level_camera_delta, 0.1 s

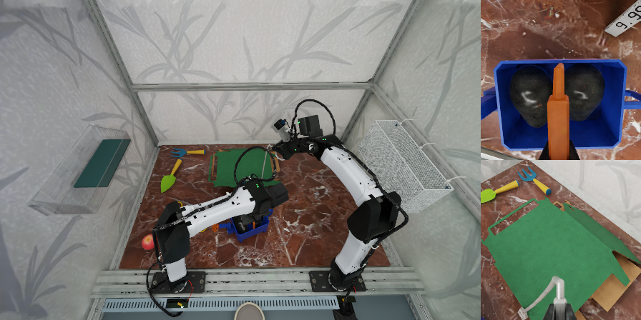R 142 602 578, -62 61 50, 65 5 76, 9. L 35 727 339, -10 95 29, 93 -2 38, 12. Camera 882, 0 76 65, 100 1 0

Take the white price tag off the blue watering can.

R526477478502508498491 L500500500500500500488
